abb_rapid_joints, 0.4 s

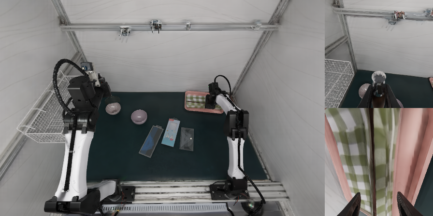R joints 2 139 121 -44 5 99, 587 -305 59, 47 -7 -88, -87 13 -47, 53. L joints 1 70 95 -34 -6 -2, 365 323 484, 98 10 -17, 11 -99 3, 18. Camera -125 60 886, 63 -1 -77, -1 -100 0
T_ROB_R: MoveAbsJ [2.4,138.8,121.1,-44.3,4.6,98.9], vmax, fine, tool0;
T_ROB_R: g_MoveTo 53.3;
T_ROB_L: MoveAbsJ [0.6,69.9,94.7,-34.3,-6.2,-2.2], vmax, fine, tool0;
T_ROB_L: g_MoveTo 18.3;

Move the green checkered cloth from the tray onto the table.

T_ROB_R: MoveAbsJ [2.4,139.4,120.6,-43.3,4.6,98.9], vmax, fine, tool0;
T_ROB_R: g_MoveTo 53.6;
T_ROB_L: g_MoveTo 0.0;
